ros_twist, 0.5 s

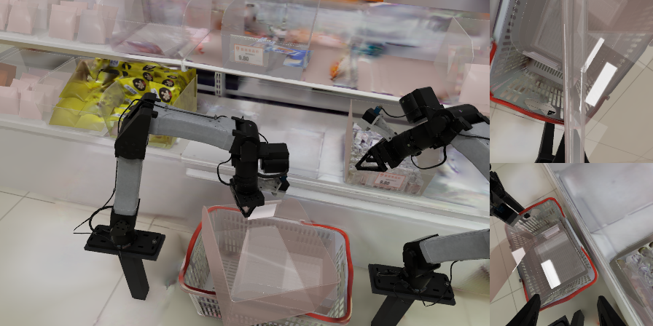R 162 -229 564, 22 60 -77, 83 -53 -17, 59. L 62 62 418, -6 -5 -100, -90 -42 8, 3. Camera -555 11 1118, 76 8 -64, 14 -99 4

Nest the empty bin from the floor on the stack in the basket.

right_twist: {linear: {x: 0.012, y: -0.141, z: 0.016}, angular: {x: -0.36, y: -0.15, z: -0.50}}
right_gripper: {position: 0.060}
left_twist: {linear: {x: 0.019, y: 0.027, z: 0.007}, angular: {x: 0.04, y: 0.04, z: 0.69}}
left_gripper: {position: 0.000}
